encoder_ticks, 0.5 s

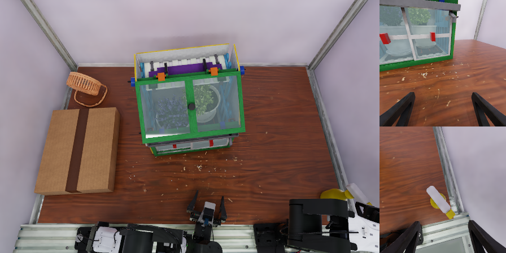R joints -105 67 65 -86 -38 -92, 60 -496 205, 60 -17 -78, -22 -97 5, 73. L joints -96 127 40 64 -81 -22, 123 -56 45, 96 -26 -7, -26 -97 -1, 87. Camera 9 11 875, 42 0 -91, -2 -100 -1
858,2815,2784,1073,1611,1005,73,954,3498,2506,2779,1122,1795,87

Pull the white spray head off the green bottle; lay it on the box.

856,2814,2770,1054,1573,1004,74,954,3498,2506,2779,1122,1795,88
